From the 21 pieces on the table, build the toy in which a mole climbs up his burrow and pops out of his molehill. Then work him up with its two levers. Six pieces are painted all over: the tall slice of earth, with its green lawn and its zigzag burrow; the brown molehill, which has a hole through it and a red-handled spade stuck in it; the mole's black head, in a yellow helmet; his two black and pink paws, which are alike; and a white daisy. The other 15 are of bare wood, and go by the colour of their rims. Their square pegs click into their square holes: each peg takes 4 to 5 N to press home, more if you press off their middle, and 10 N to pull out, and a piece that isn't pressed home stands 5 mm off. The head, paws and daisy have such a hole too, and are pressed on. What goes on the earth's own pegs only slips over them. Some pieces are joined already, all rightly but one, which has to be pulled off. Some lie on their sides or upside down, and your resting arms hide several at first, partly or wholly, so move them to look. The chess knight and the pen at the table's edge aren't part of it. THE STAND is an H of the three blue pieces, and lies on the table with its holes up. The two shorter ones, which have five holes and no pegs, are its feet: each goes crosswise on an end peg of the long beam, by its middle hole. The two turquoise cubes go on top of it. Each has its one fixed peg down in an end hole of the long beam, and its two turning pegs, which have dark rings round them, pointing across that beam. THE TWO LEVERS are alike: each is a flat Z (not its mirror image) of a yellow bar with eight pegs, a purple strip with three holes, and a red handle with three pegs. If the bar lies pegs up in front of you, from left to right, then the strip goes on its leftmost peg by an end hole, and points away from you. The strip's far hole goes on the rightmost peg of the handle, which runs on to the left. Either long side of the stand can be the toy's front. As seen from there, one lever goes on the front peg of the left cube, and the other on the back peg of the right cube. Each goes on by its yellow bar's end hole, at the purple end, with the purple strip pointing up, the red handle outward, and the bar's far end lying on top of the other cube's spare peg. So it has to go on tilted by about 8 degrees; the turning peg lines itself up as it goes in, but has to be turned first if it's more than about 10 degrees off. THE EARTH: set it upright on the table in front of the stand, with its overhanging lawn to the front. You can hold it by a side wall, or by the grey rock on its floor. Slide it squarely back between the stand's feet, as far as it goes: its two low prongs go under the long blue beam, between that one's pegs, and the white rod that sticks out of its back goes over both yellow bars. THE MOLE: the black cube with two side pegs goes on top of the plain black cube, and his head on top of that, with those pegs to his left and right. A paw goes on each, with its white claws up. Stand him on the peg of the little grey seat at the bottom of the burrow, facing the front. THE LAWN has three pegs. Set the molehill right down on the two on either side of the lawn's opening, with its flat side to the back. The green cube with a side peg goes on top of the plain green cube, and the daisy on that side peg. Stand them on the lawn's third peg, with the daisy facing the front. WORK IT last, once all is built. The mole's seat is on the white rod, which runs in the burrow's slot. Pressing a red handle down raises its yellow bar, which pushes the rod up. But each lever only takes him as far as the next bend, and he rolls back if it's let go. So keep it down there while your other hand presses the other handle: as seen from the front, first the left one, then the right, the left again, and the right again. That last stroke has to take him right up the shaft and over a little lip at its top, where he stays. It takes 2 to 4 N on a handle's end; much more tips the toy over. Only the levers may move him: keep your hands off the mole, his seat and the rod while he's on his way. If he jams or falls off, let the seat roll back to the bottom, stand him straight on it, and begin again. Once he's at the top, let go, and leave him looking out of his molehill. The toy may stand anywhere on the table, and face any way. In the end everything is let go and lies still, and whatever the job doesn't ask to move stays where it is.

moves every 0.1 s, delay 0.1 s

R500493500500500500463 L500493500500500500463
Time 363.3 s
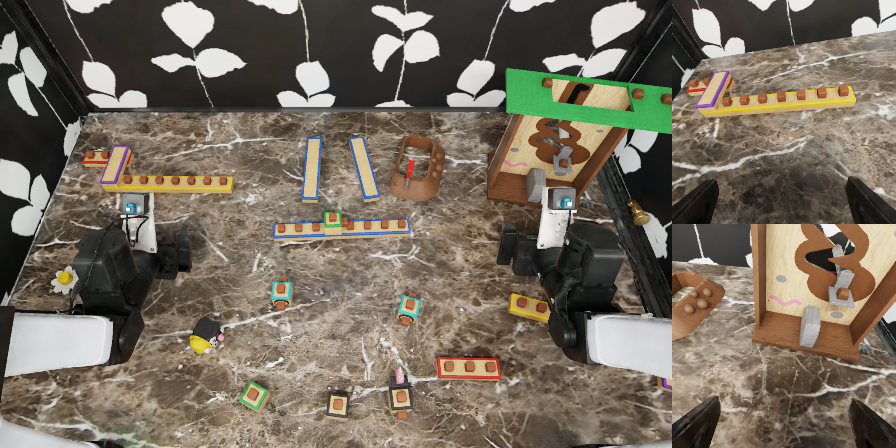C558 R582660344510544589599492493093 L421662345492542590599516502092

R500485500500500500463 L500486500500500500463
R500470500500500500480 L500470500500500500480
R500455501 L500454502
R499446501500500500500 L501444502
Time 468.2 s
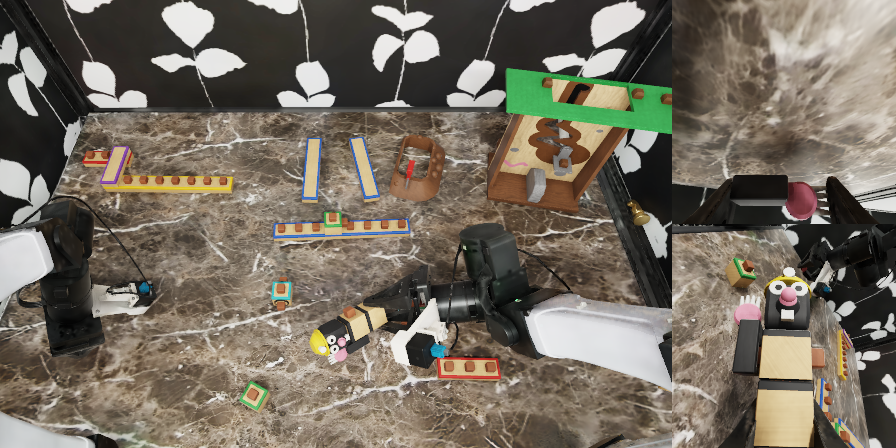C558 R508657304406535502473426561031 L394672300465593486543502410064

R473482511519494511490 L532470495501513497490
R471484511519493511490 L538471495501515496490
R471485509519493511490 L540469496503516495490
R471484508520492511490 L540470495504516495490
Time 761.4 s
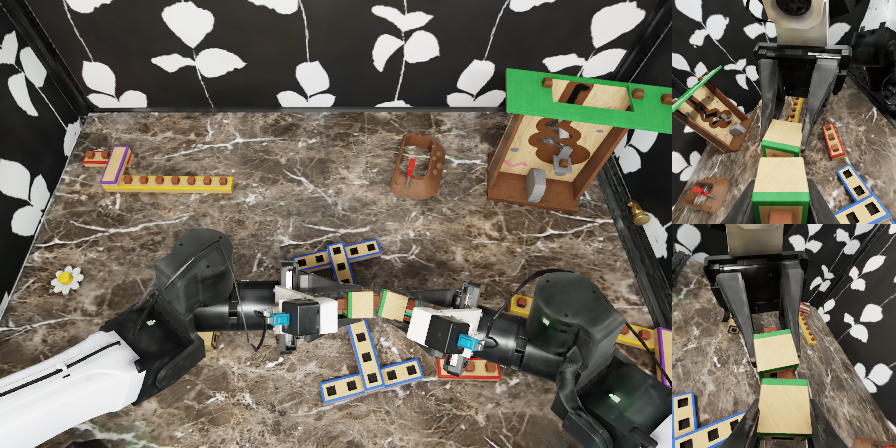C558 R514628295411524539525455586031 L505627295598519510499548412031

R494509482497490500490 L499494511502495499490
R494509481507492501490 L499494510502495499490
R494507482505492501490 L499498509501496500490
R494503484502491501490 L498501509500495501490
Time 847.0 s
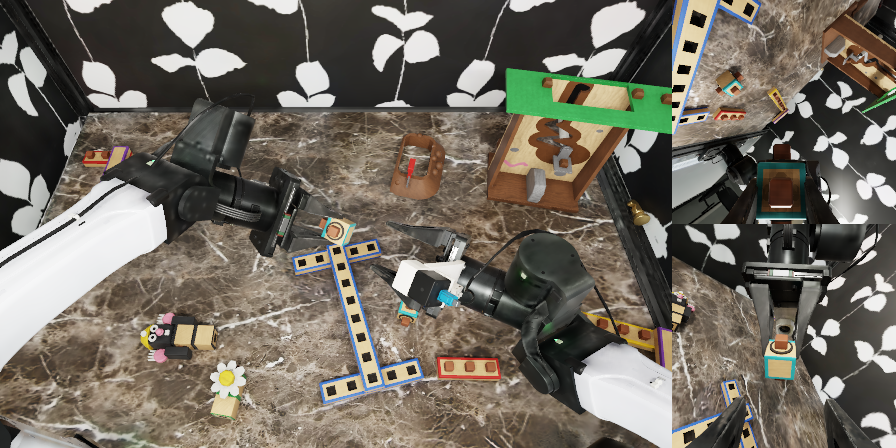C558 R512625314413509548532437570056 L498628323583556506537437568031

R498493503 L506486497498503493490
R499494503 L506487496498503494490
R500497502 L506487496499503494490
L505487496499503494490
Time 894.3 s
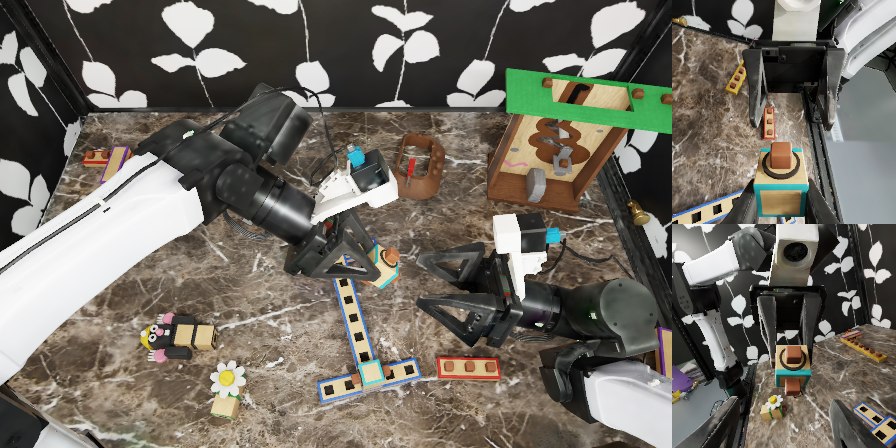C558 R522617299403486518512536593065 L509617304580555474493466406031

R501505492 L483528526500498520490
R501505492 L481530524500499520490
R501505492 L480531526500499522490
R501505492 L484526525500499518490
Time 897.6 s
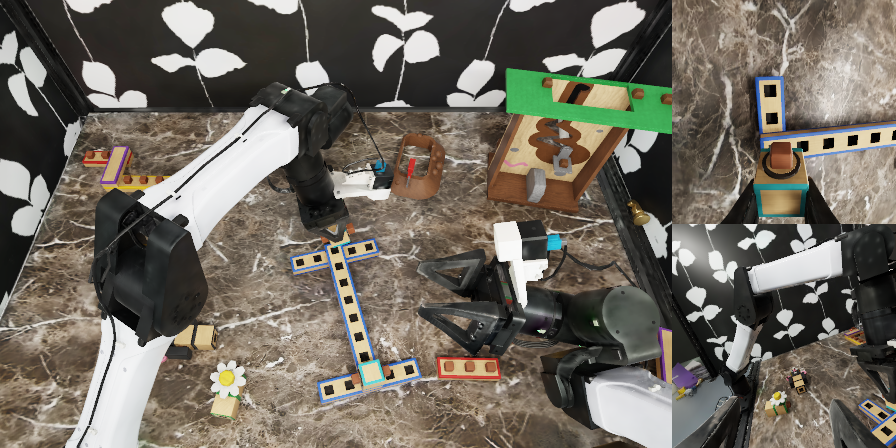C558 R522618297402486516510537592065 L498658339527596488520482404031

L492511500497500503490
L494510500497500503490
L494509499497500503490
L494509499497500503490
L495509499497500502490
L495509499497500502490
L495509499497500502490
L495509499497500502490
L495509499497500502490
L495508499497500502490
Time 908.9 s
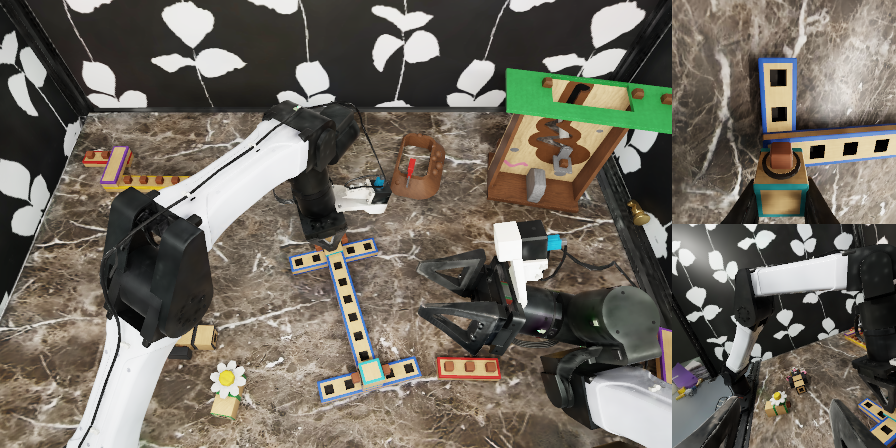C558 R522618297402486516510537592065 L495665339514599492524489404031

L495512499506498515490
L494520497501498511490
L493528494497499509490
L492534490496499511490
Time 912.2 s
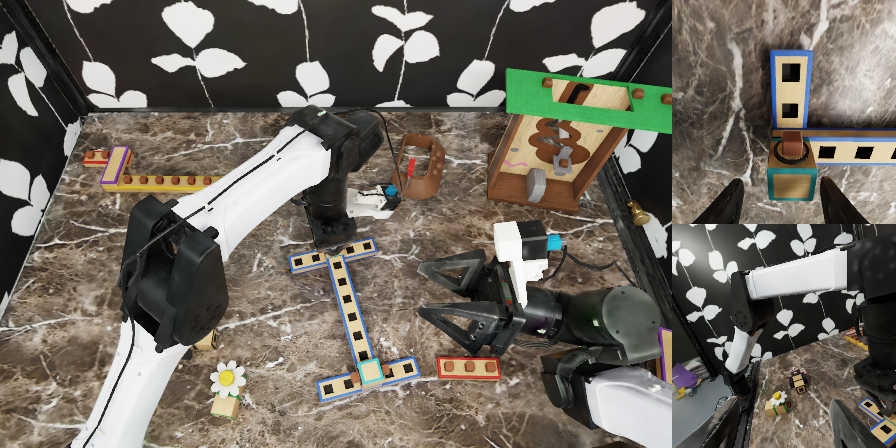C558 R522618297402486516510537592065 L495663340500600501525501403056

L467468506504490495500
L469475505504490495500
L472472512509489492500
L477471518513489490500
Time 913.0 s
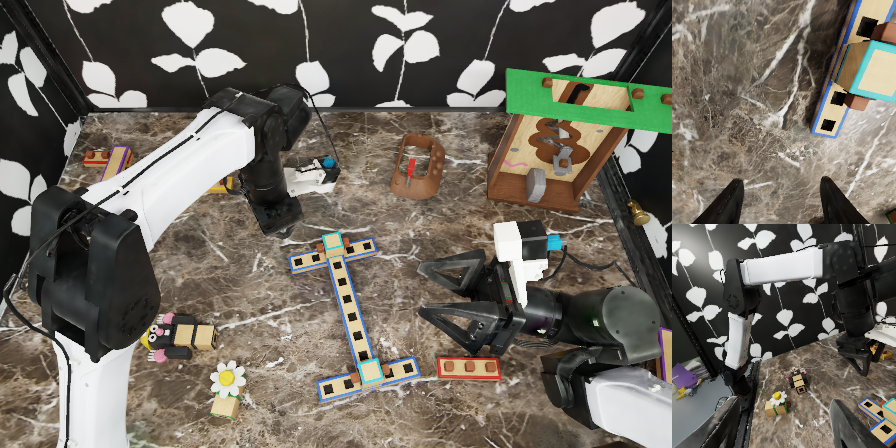C558 R522618297402486516510537592065 L471658345502600506547505412056

L474474524515488488500
L474475524516488488500
L475474523516488488500
L474474524516488488500
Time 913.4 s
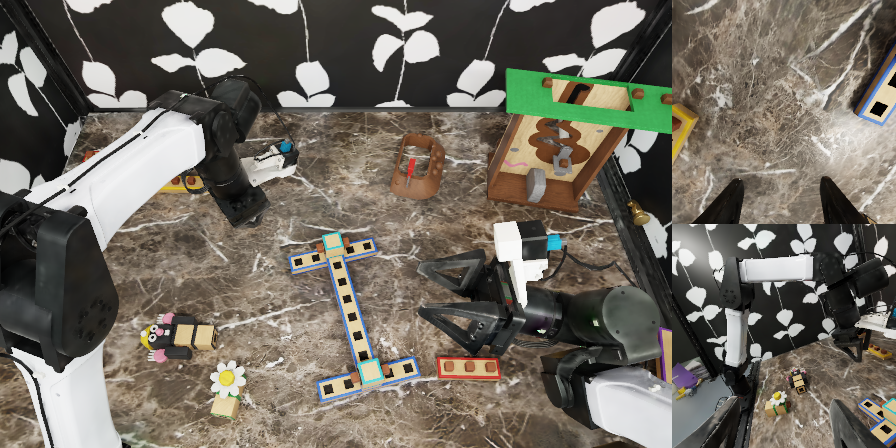C558 R522618297402486516510537592065 L458658349505599515560509420056

L474474525516488488500
L474474525516489489500
L473475524516488489500
L473474525517488489500
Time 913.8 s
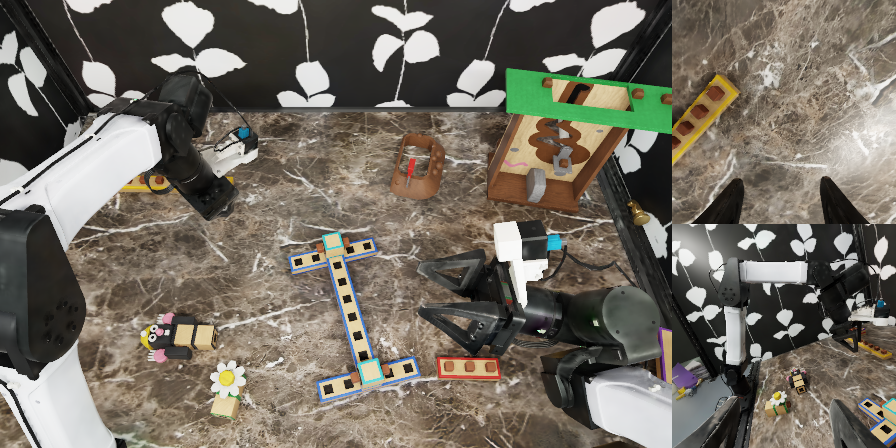C558 R522618297402486516510537592065 L445657355508597524572511431056

L474473525517489489500
L473473526517489489500
L472473527518489490500
L473473526517489490500
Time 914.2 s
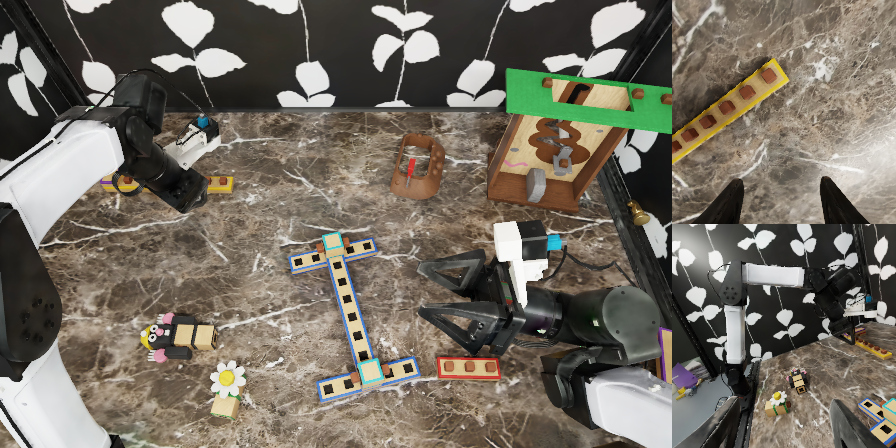C558 R522618297402486516510537592065 L432658360509594533582511443056

L472473526518489491500
L471472528518489491500
L471474527518489491500
L470474528518489491500
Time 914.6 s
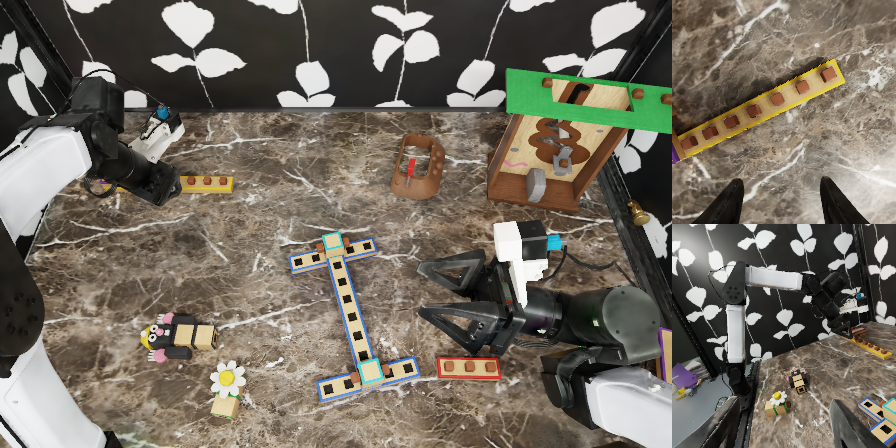C558 R522618297402486516510537592065 L420657365509590542590511457056

L469477528518488491500
L471480528517489492500
L470484528516489492500
L469488529515489492500
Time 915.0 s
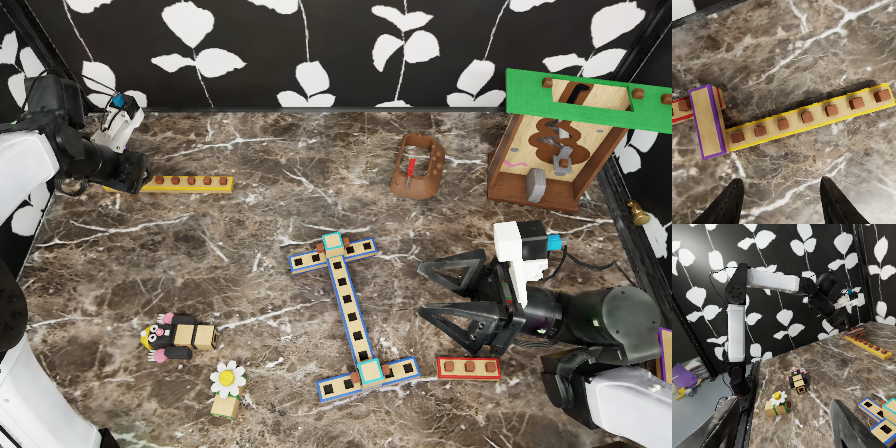C558 R522618297402486516510537592065 L407655370506585553596510473056

L469489528515489492500
L469486529515490492500
L472481530516491493500
L476478530516492494500
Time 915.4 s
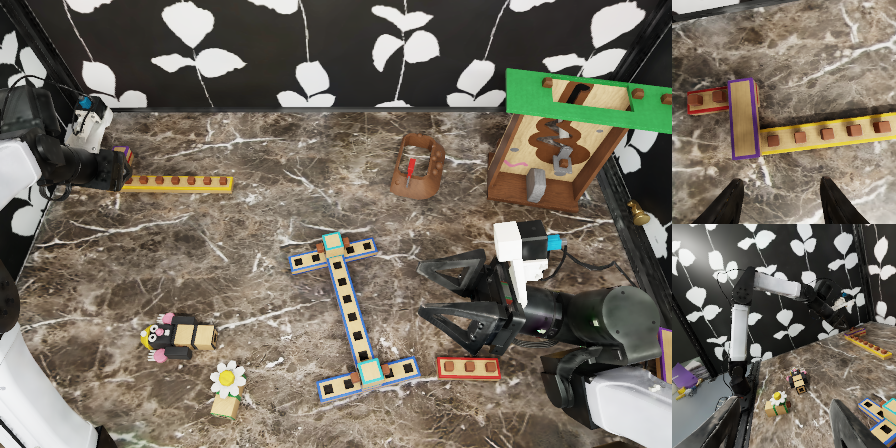C558 R522618297402486516510537592065 L395659373503582558599505487056

L482475529516494496500
L488477528515496497500
L493480527513498498500
L495482525512500498500
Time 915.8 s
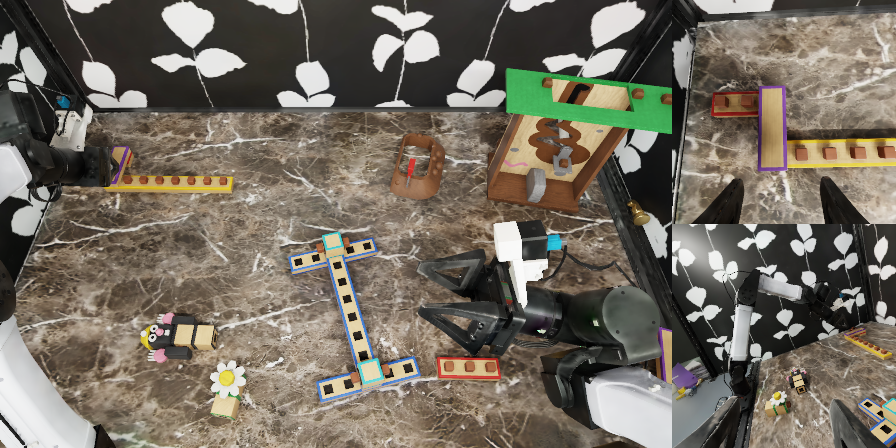C558 R522618297402486516510537592065 L388660377501579562600502496056

L496482523511500499500
L496481522511500499500
L497478521511501500500
L499479521511501500500
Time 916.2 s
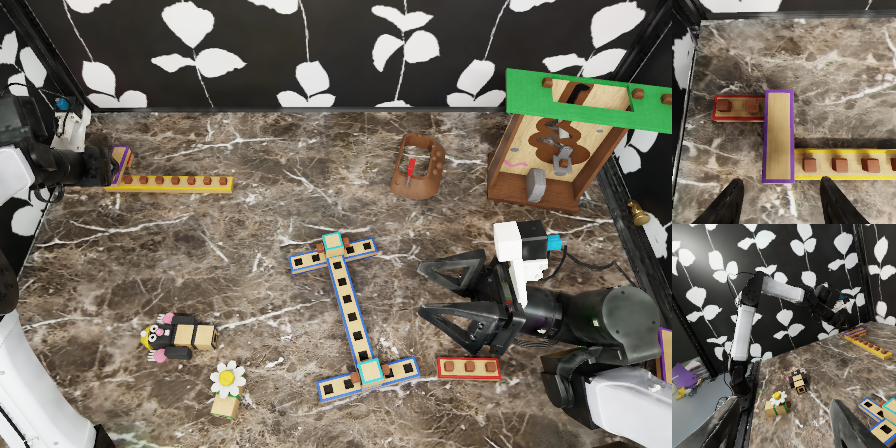C558 R522618297402486516510537592065 L386663379500578563600500499056

L500480520511502500500
L501481520510502500500
L501481518510502500500
L501479517509502500500
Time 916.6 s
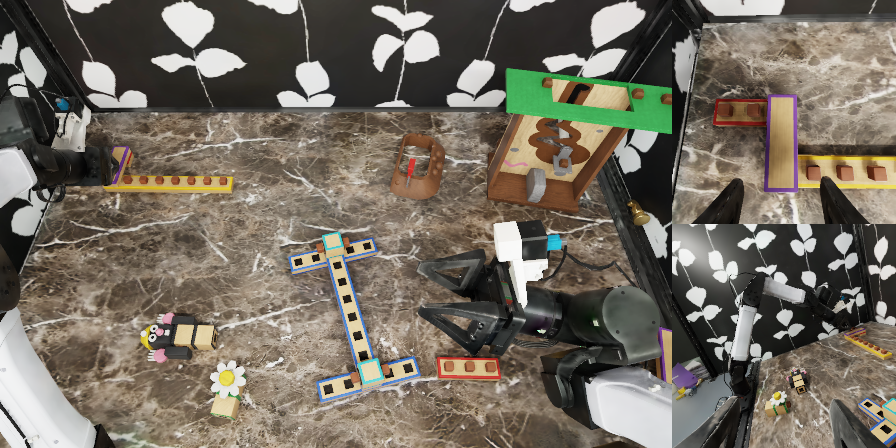C558 R522618297402486516510537592065 L386664380500577564600500499056

L502477516509502500500
L502476516509502500500
L502476516509502500500
L502476516509502500500
L502477516509502500500
L502476516509502500500
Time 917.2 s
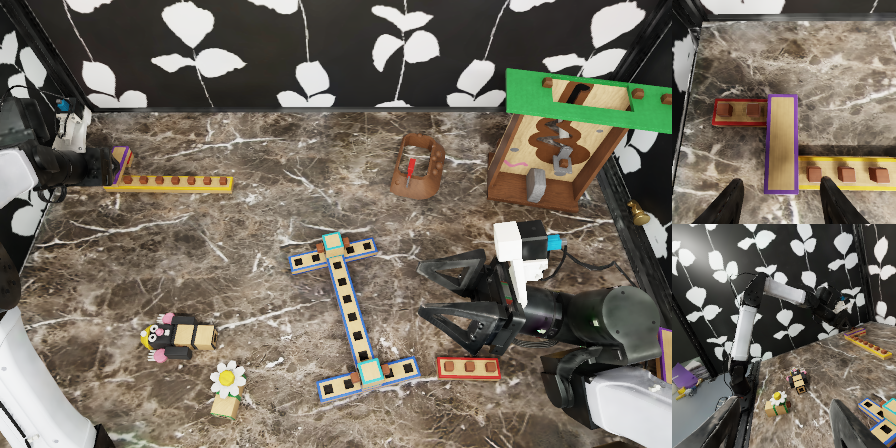C558 R522618297402486516510537592065 L386664381500577564600500499056

L502479514508502500500
L502483511507502500500
L502484510507502500500
L502484510506502500500
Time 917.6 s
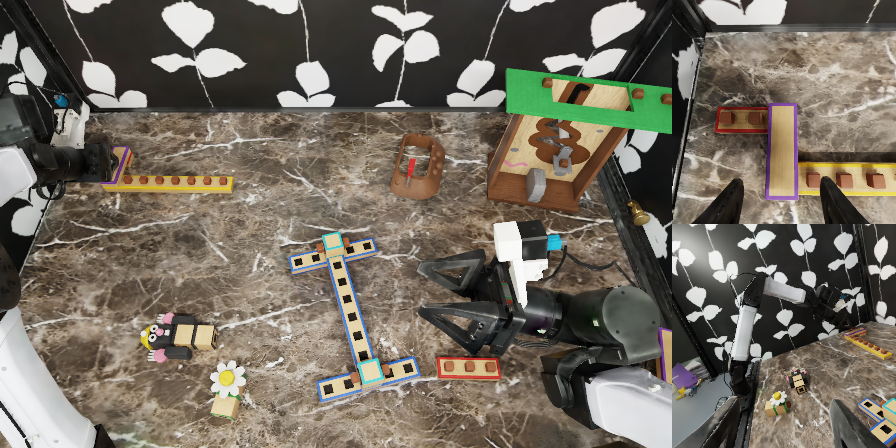C558 R522618297402486516510537592065 L386663382500575566600500499056

L502485509506502500500
L502485509506502500500
L502485509506502500500
L502485509506502501500
L502485509505501501500
L502485508505501501500
L502486508505501501500
L502486508505501500500
L502486508505501500500
L502486508505501501500
L502485508505502501500
L501492511505502501500
L500497515505502501500
L499505519505501500500
L500508521506502500500
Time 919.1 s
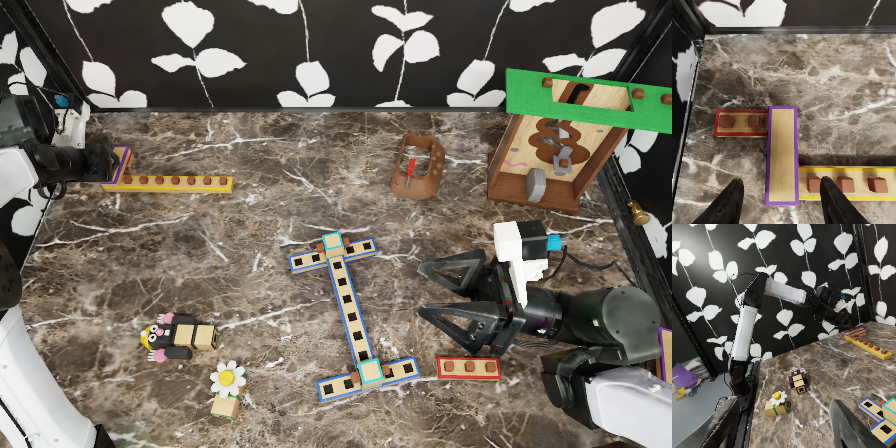C558 R522618297402486516510537592065 L386664383501575566600500499056

L500503518506502501500
L501498518507502501500
L502493519507502501500
L502492519508502501500
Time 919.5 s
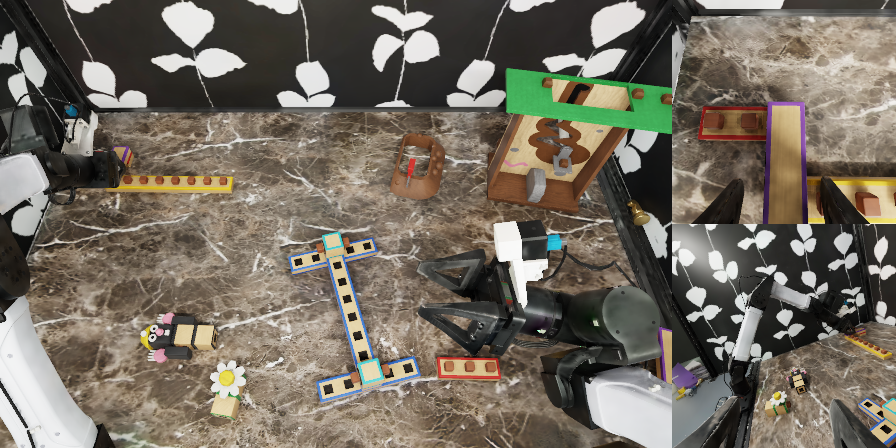C558 R522618297402486516510537592065 L385671385501576565600499499056

L503492517507502501500
L504493516506502501500
L505494515506502501500
L504494516506502501500
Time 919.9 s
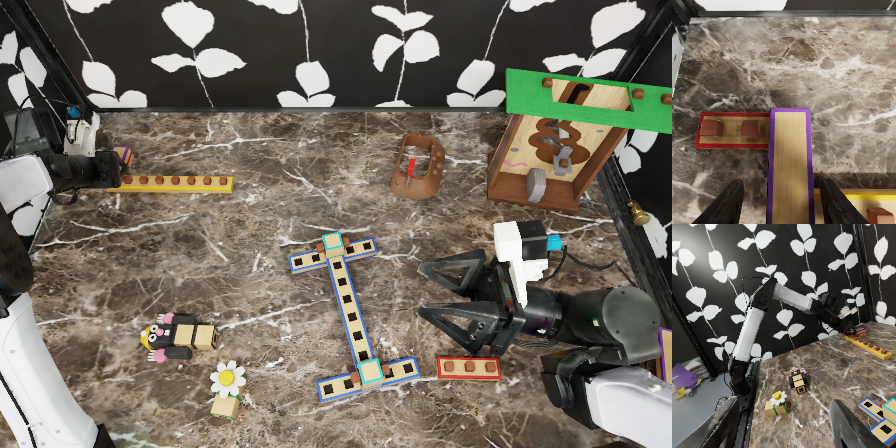C558 R522618297402486516510537592065 L384673387501575566600500499056

L504493515506501501500
L504492514505501501500
L504491512505501501500
L503491511504501501500
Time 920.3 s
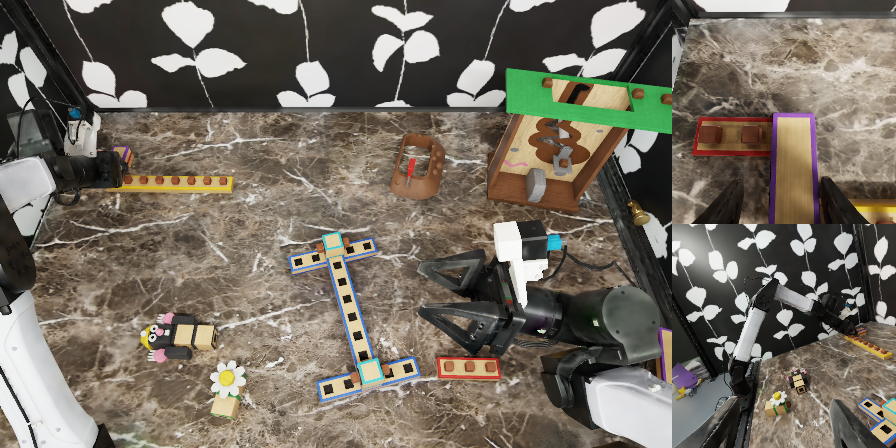C558 R522618297402486516510537592065 L384675388501574567600500499056

L504490510504502501500
L504491510504502501500
L504490509504502501500
L504490509504502501500
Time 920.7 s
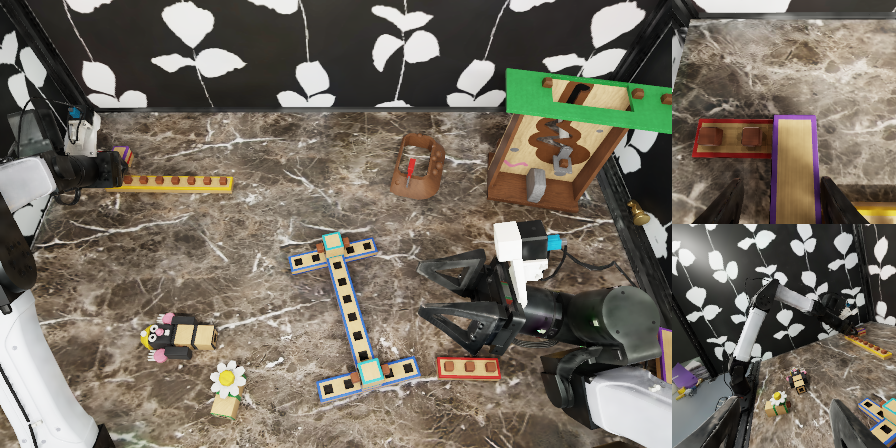C558 R522618297402486516510537592065 L384675388501574568600500499056

L504490509504502501500
L505490509504502501500
L505490509504502501500
L504491509504502501500
L504491509504502501500
L504491509504502501500
L504490508504502501500
L506490509504502500500
L508491508504502500500
L509492508504502500500
L509493507503502500500
L507494505503502500500
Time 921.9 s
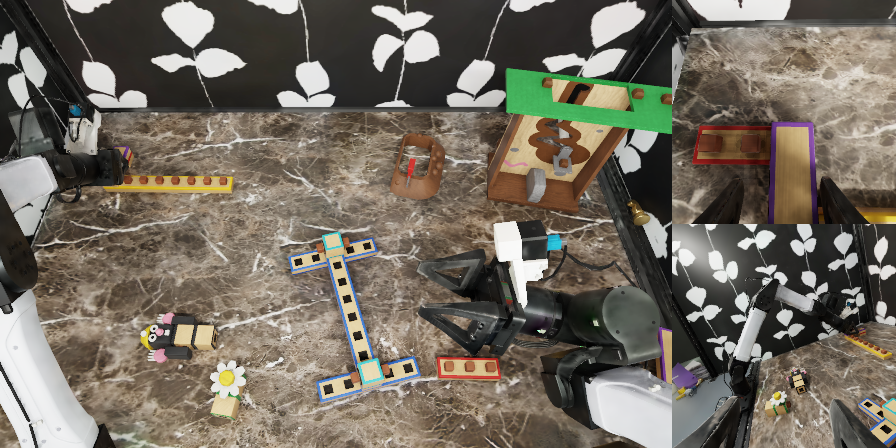C558 R522618297402486516510537592065 L384674390501573569600500499056

L505494504
L505495504
L505495503
L505495503
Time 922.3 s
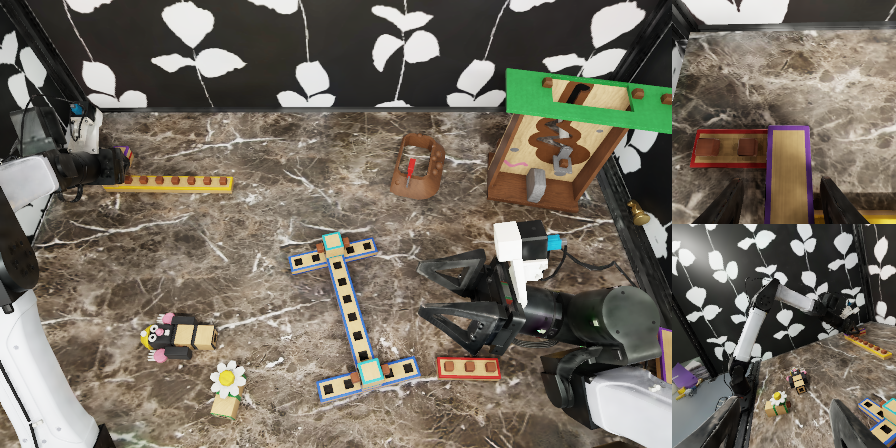C558 R522618297402486516510537592065 L385673390501572569600501498056

L505496503
L505496503
L505496503
L505496503
L505496503
L505496502
L504497502
L502497500
L501498500
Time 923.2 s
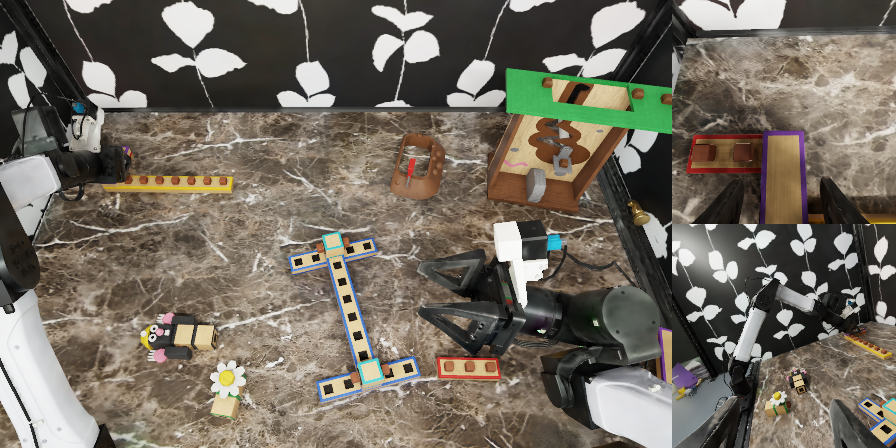C558 R522618297402486516510537592065 L386673391501571570600501497056

L501498499
L500498500
L500498499
hold
hold
L500498499
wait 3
L500498499500500500460
L500499499500500500460
L500499499500499500462
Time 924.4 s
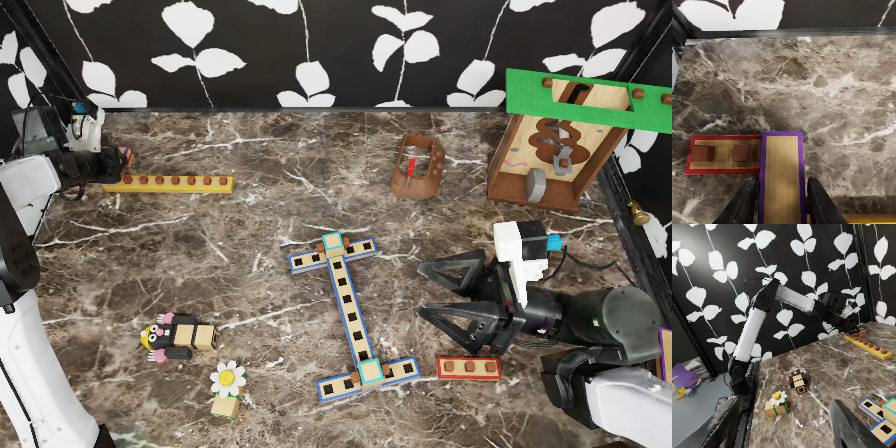C558 R522618297402486516510537592065 L386673391502571571600500497034

L500499499499499499470
L500499499499499500470
L500499499499499499470
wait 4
L500490499
L500482499
L502469491500503500490
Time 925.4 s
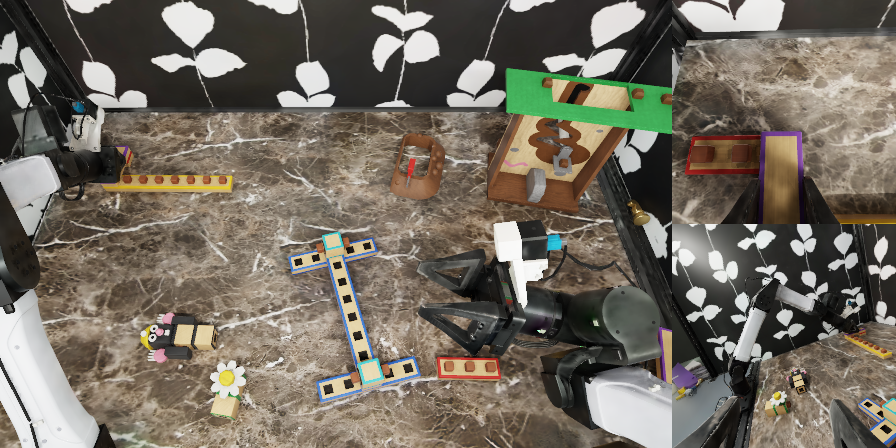C558 R522618297402486516510537592065 L386673391502571570600500497031

L505457484500507500490
L508455472501513501490
L512459464503519502490
L510471462502519502490
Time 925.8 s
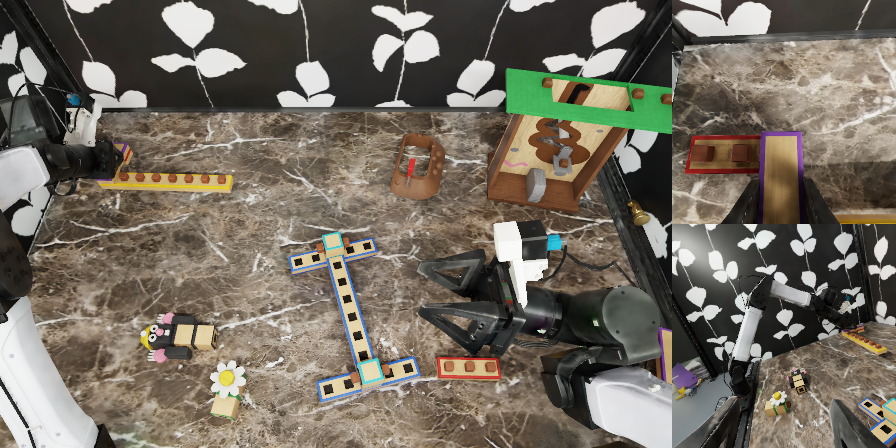C558 R522618297402486516510537592065 L389665386507572569600499491031

L509479460501520501490
L511481460502521501490
L515478458502522501490
L516473457503522501490
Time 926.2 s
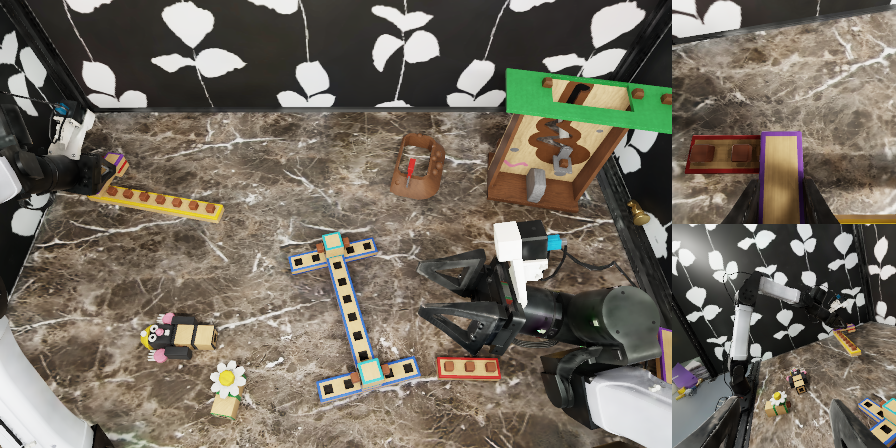C558 R522618297402486516510537592065 L391660374518573566597498475031

L516471457504523501490
L516473456503523501490
L517477453502523500490
L519480451501524500490
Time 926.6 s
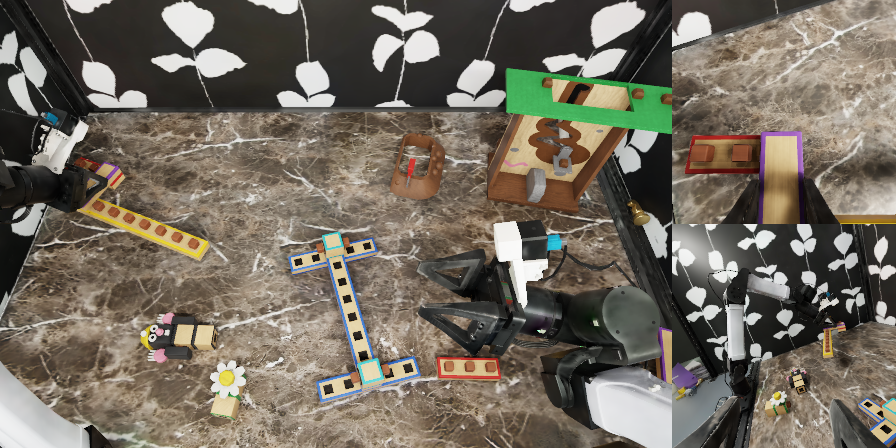C558 R522618297402486516510537592065 L394653363529572563591500458031

L520483452501523499490
L521485450501525498490
L522488448501526498490
L520491456501522497490
